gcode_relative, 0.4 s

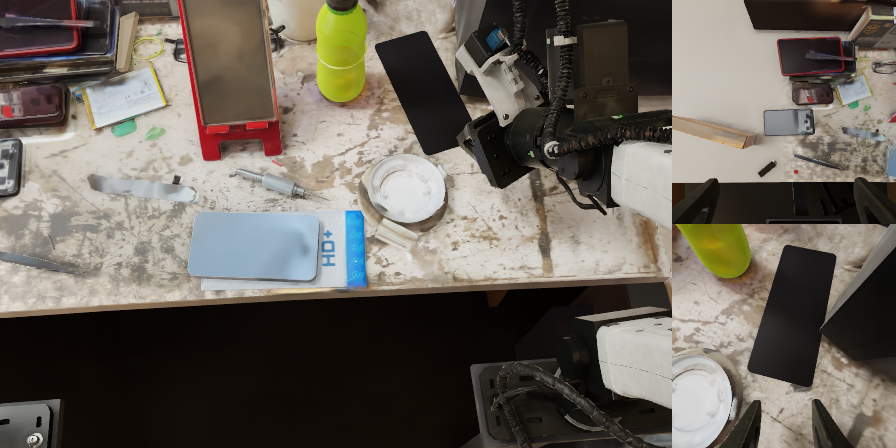R 281 -245 56, 56 31 -77, 48 -88 0, 36. L 279 351 309, 46 0 -89, -2 -100 -1, 94. Camera -106 -56 702, 41 -3 -91, -8 -100 0

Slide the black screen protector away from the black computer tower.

T1 G91 G1 X1.0 Y1.3 Z-4.6 A0.0 B0.3 C0.2 S35.7
